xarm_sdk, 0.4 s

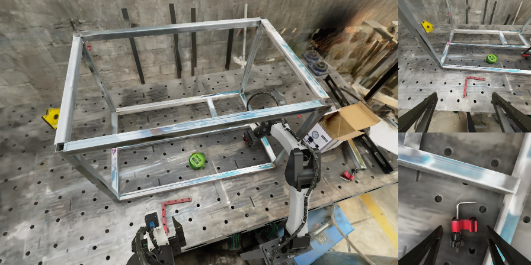R 523 -288 44, 37 8 -93, 19 -98 -1, 72. L 185 252 295, 83 0 -56, 0 -100 0, 93. Camera 58 188 954, 52 -20 -83, -31 -95 3
right.set_servo_cartesian([522.6, -287.7, 43.5, -179.3, -22.1, 11.0])
right.set_gripper_position(657)
left.set_servo_cartesian([185.2, 252.5, 294.5, -179.7, -56.1, -0.3])
left.set_gripper_position(850)

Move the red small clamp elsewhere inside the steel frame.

right.set_servo_cartesian([522.5, -287.7, 24.0, -179.5, -22.5, 11.1])
right.set_gripper_position(653)
